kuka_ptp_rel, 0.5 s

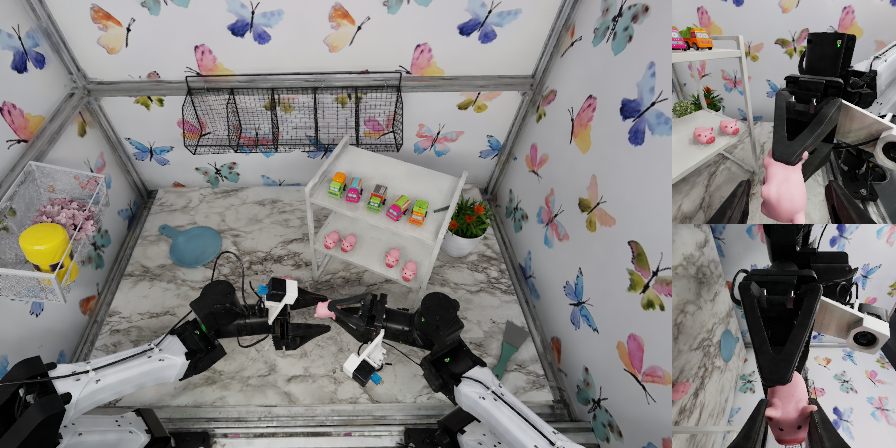R joints 29 49 22 28 -47 -89, 185 -62 267, 26 96 1, 0 -1 100, 26. L joints -47 74 34 39 39 -1, 183 -37 260, 8 -100 -2, -100 -8 2, 52. Camera -122 -61 893, 63 -1 -77, -1 -100 0

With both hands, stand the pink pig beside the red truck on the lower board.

R: PTP_REL {A1 0.13, A2 -0.01, A3 0.01, A4 -0.01, A5 0.14, A6 0.03}
R: GRIP(22.3)
L: PTP_REL {A1 -0.03, A2 0.05, A3 -0.05, A4 0.12, A5 -0.02, A6 0.00}
L: GRIP(52.5)
